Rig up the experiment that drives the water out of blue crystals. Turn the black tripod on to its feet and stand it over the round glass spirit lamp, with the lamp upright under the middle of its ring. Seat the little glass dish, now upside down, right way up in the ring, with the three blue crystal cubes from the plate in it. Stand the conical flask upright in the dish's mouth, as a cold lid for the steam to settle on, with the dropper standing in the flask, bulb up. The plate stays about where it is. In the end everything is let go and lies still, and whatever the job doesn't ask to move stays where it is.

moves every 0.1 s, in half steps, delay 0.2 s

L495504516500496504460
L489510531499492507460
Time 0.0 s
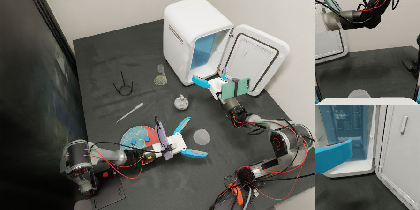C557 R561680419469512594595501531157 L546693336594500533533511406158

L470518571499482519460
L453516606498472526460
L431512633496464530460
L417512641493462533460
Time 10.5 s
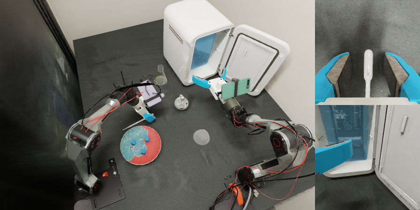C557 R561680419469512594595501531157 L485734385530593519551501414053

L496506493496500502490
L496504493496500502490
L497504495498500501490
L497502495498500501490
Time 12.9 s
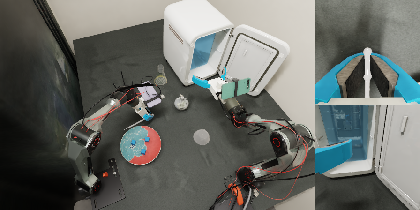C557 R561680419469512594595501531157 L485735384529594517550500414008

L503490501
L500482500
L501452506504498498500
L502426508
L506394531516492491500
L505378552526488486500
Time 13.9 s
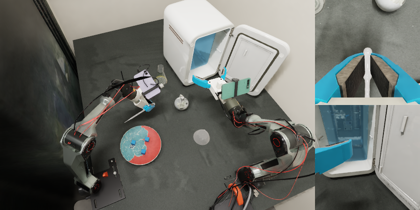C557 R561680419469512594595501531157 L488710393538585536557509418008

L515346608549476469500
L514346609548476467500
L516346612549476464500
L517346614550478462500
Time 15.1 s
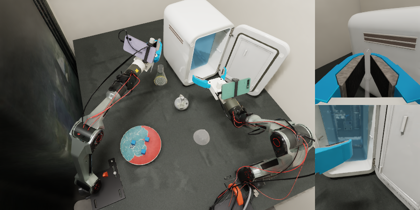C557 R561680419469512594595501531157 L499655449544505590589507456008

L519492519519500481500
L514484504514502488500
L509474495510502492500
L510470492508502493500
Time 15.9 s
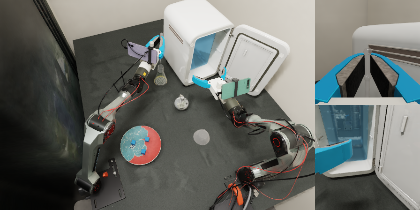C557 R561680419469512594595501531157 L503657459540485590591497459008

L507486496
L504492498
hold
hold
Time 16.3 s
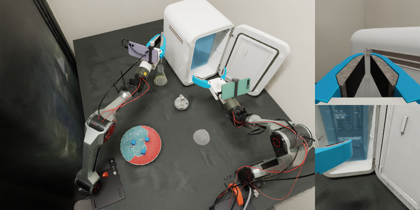C557 R561680419469512594595501531157 L504654458541483590591497458008

hold
L495510498
L494518497
L490540494
L489558492
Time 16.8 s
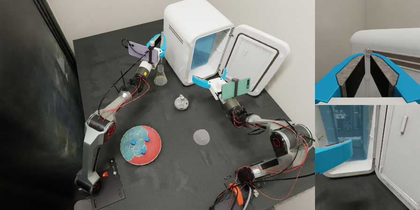C557 R561680419469512594595501531157 L504655458541482589591497458008

L488570491
L489574488
L490578490
L492584490
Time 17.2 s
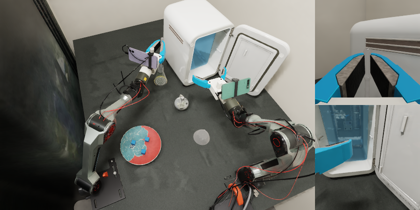C557 R561680419469512594595501531157 L503664456541482589591497458008

L494588489
L496590489
L498584488
L500580487
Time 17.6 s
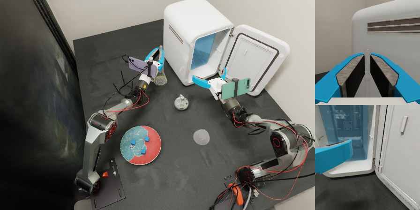C557 R561680419469512594595501531157 L501677454541482590591497458008

L500566487
L499552489
L499536494
L500522496
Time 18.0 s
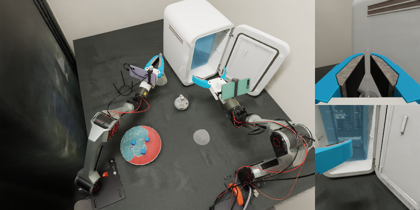C557 R561680419469512594595501531157 L501686453541482590591497458008

L500516496
L500514496
L500514496498500501539
L501516497496500502539
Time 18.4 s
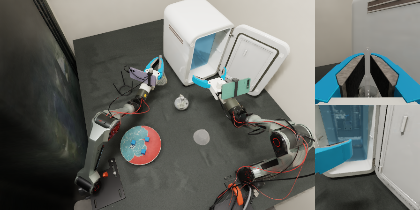C557 R561680419469512594595501531157 L501688452541481589591497458008

L501516497496500502526
L499514498496500502507
L500510500
L498504501
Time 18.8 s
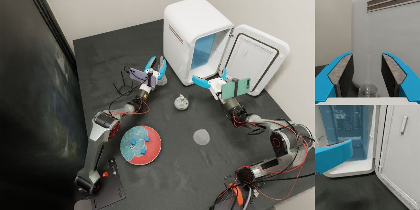C557 R561680419469512594595501531157 L501689452541482589591497458045

hold
hold
hold
hold
hold
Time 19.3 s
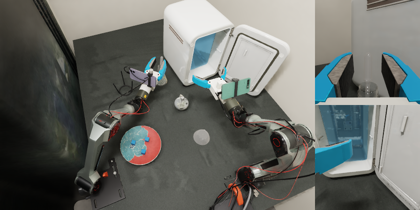C557 R561680419469512594595501531157 L501690452541483590591497458046

hold
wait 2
L496496493
L493494488
L486484471
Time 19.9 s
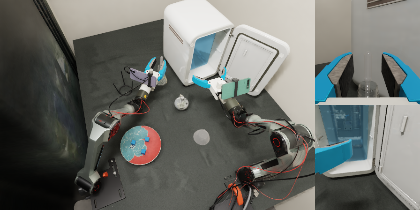C557 R561680419469512594595501531157 L501690452541483590591497458046

L480470454
L475470441497506504500
L473472435495512507500
L467504431484520520500
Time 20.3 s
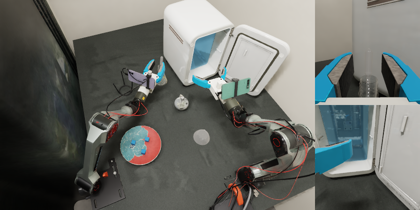C557 R561680419469512594595501531157 L498690445542487590591497458046

L456540433473524533500
L444578430463522545500
L438600424458518553500
L433612423455506554500
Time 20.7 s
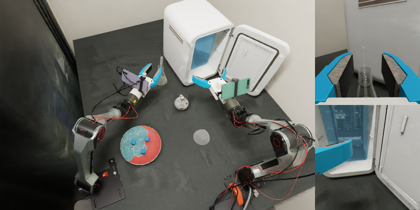C557 R561680419469512594595501531157 L493691433554504584584504446046

L428616426453496555500
L422608440452478546500
L417602452452464538500
L414582467457446521500
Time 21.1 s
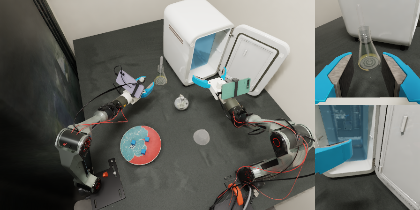C557 R561680419469512594595501531157 L481707421548540578581515443046

L409564479462432509500
L402526496479426503500
L397498504492428502500
L421490506499448503500
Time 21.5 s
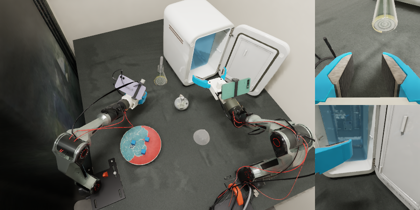C557 R561680419469512594595501531157 L468719416518561577594512468046

L444492506502466504500
L472498504502484504500
L489502504499494503500
L495504503
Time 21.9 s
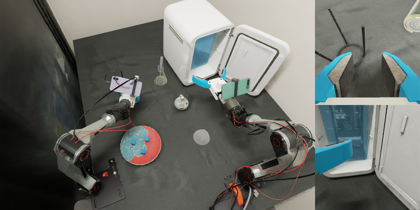C557 R561680419469512594595501531157 L459717416501561580599513489046

L495506503
L495506503
L495506503
L495506503
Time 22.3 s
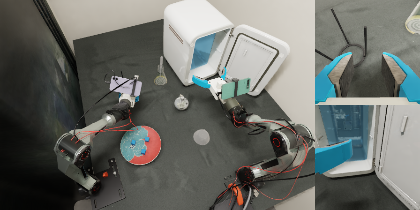C557 R561680419469512594595501531157 L458717416500561580599513490046

L496504502
L496502500
L496500500
hold
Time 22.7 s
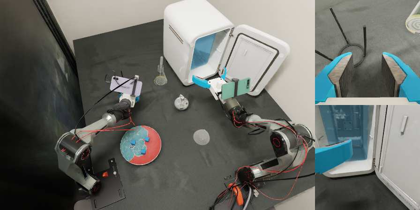C557 R561680419469512594595501531157 L458717416499561579599513490046

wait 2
L500502509
L502504517
L502510538
L502516554
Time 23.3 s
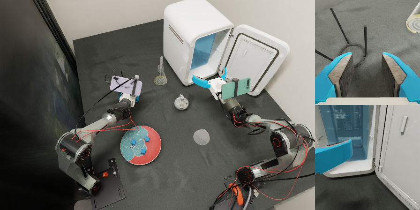C557 R561680419469512594595501531157 L458718417499561579599514491046

L500522559502500499500
L507524555
L510522543502502499500
L510516535
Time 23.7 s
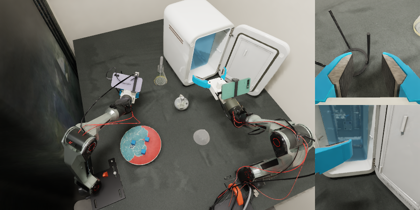C557 R561680419469512594595501531157 L457721425497561579599515492046

L508508523
L507502517
L508498510504502498460
L507496505504502498460
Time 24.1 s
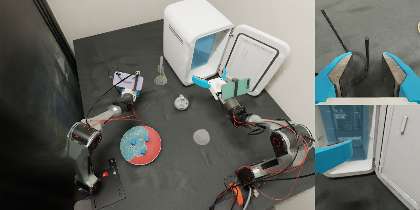C557 R561680419469512594595501531157 L457724430496561579599515493046

L509496504501502497468
L508498502501502497488
L507498501
L507500501
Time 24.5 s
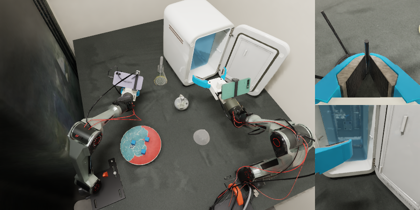C557 R561680419469512594595501531157 L457724430496561579599515493005

L507500501
L507500501
L506500499
hold
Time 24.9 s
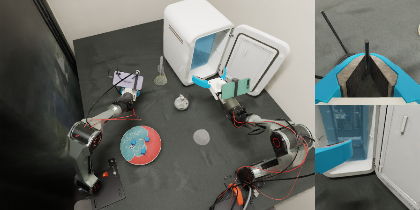C557 R561680419469512594595501531157 L458724431497561580599514493005

hold
hold
hold
R496496500504498491471 L498490501
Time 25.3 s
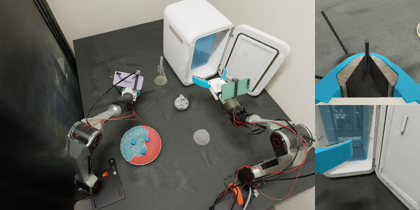C557 R561680419469512594595501531157 L458724431498560580599514492005

R494494501508496482471 L498480501
R484484500521490455483 L503448496502498495496
R476472497531486431500 L508418493505494488496
R471460497543482413500 L521380480510486465496
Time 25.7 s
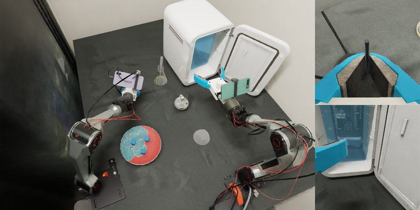C557 R560680419468512594594492533129 L458724430498561579599514492005

R470450498551482406500 L536352469515478444496
R469442497556480403500 L553336455517472422496
R468438495559482404500 L567332447516470409496
R466438491562482405500 L571330446513470399496
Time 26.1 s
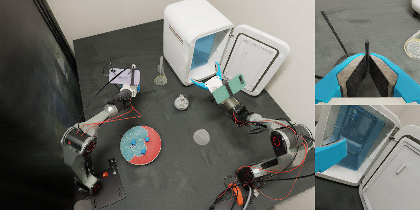C557 R554677418461508592573442536128 L463705426504557582599489502005

R464438488565482405500 L570330444510470397496
R465440485567484406500 L566330446505472392496
R462442484567484406500 L568328445502476392496
R460446481570484407500 L563338448498480396496
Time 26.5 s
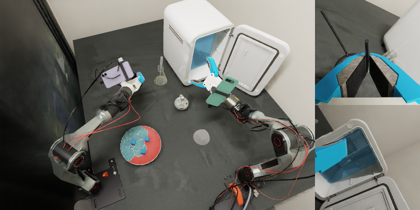C557 R548670416452501588530406518128 L474680418517545588577439517005

R459448479571484409500 L559348450496484402496
R456452478575484411500 L541388462497490428496
R454454478577484412500 L527422474498494451496
R453456476578484414500 L515454485500498475496
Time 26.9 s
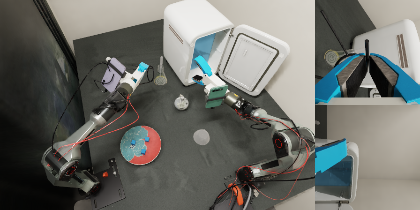C557 R541665413442497582487402488128 L482660413526536590540411524005

R451460477578484414500 L508472489500500487496
R447464474579484416500 L507474492501502490496
R443468472582482417500 L507474492502502492496
R441472471583482418500 L507472492503502494496
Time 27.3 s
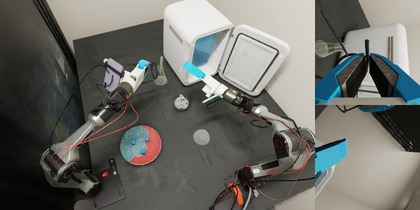C557 R533661410431495573451429449128 L484656411528534590528408526005

R440476474584480420500 L505470493503502494496
R440480478585482422500 L505472493503502494496
R441484480586480424500 L504480495
R444492485586482424500 L504490498
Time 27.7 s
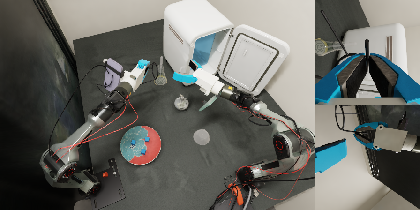C557 R523658405421499561440484422128 L484655411529533590526407526005

R445498491585482426500 L504498500
R446504497585484426500
R447504504586484428500
R454504507580486434500
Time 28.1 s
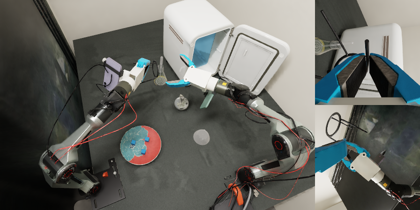C557 R512657401414507550460550423128 L484653410530532590525406525005

R458500511577486440500
R473498513555492459500
R486496517538496473500
R497494515520500487500
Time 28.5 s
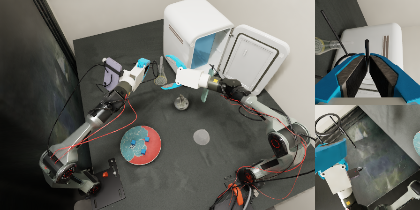C557 R503658400412517544491586449128 L484653410530532590525406525005

R503494514510504492500
R505492513505504497500
R505490513
R505486513
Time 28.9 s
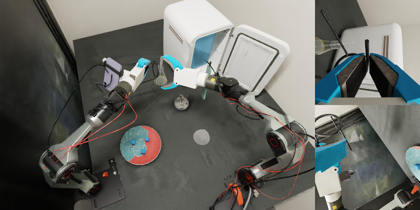C557 R502659401412519544497589455128 L484653410530532590525406525005

R507486512
R506490511
R505496509
R503498505
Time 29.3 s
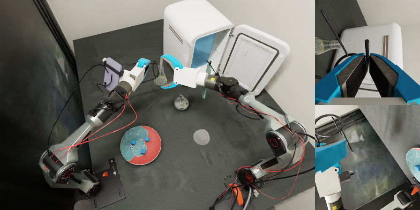C557 R502658401413519545497590456128 L484653410530532590525406525005

R502498504
hold
hold
hold
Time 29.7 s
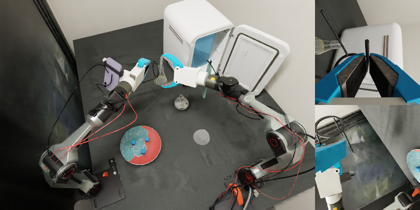C557 R502657402413519546496590457128 L484653410530532590525406525005

hold
R498508508
R494516515
R486536533
R480548547
R472546549500502500500
R469538544
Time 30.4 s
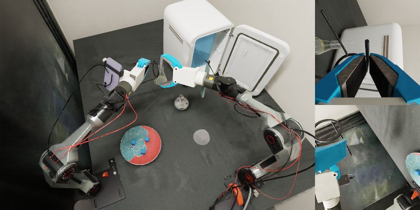C557 R501663407413519546497590456128 L484653410530532590525406525005

R466520530
R465506519
R470498507
R477496499
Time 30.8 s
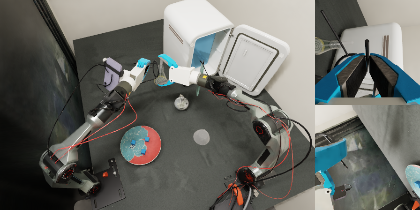C557 R497669414415520548497590456128 L484653410530532590525406525005

R485496494501498502460
R493496495500500500460
R494496497498500501460
R493496495498500501460
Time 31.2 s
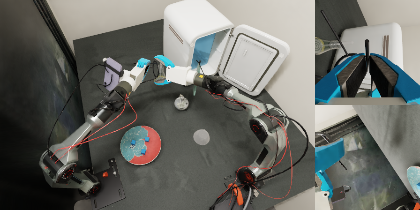C557 R495669414414520547497590456104 L484653410530532590525406525005

R493496492499498503460
R494498494501498502460
R495498496500498500460
R495498496
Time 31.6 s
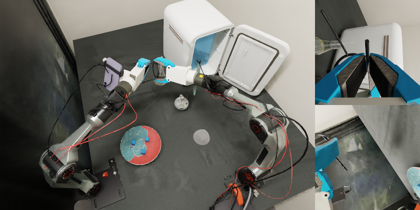C557 R495669415415520548497590457082 L484653410530532590525406525005

R497498495
R497498495
R497498495
R497498495
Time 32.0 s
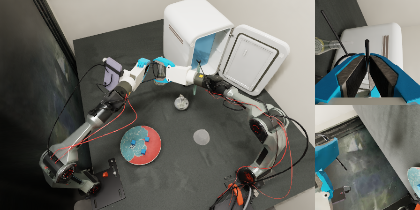C557 R495669415415520548497590457082 L484653410530532590525406525005

R498500496
R498500496
R498498496
R498498496
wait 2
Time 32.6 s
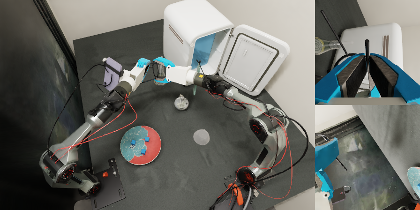C557 R495669415415520548497590456082 L484653410530532590525406525005

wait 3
L500500500500500500540
L500500500500500500540
L497502499501500502534
R504496503 L493506499499498503514
R506498506 L491508500
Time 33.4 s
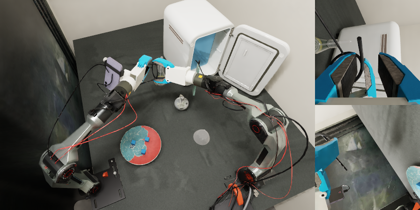C557 R493669413414521546498590456082 L486652410531530590524406523045

R507498508 L493510499
R507498508 L493510499
R506498506 L493510499
R506498506 L491508491
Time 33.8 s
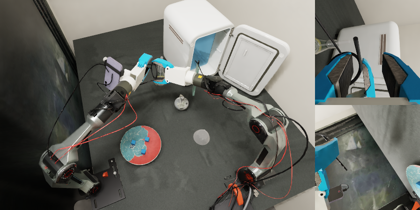C557 R493669413414521546498590456082 L485651410531530590525406523048

R505498504 L490504485496498500500
R502498504 L472496481498494501500
L455490479501488502500
L418486508506474503500
